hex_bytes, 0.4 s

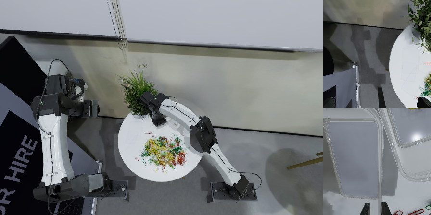R -39 881 458, -4 99 10, 43 11 -90, 14. L -327 617 383, 2 88 47, 100 -2 0, 92. Camera 924, -2 84 54, 100 2 0

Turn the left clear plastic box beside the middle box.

7FF8088138028127F4FE9800800800800800800000
